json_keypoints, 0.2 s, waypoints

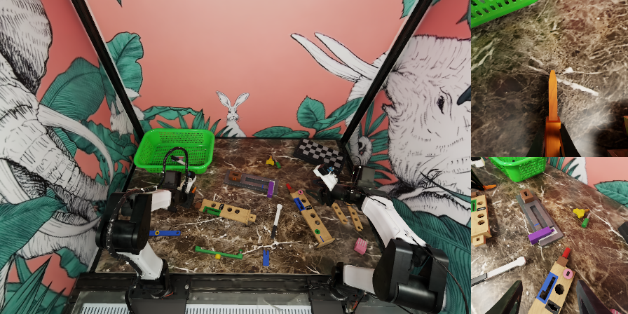R 319 -252 173, 54 63 -56, 75 -66 -1, 55. L 353 263 20, 47 -18 -86, -38 -92 -1, 13. Camera -122 54 879, 64 0 -77, 1 -100 1
{"right": {"points": [253.7, -327.0, 239.7, 290.6, -226.8, 173.3, 347.2, -276.4, 172.6]}, "left": {"points": [296.7, 284.6, 123.3, 346.4, 247.2, 19.3, 359.2, 278.1, 19.7]}}

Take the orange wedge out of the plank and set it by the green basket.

{"right": {"points": [249.8, -326.0, 244.1, 286.2, -223.7, 180.6, 344.4, -272.3, 180.9]}, "left": {"points": [296.0, 285.8, 119.0, 347.7, 253.5, 15.1, 355.5, 272.0, 15.2]}}
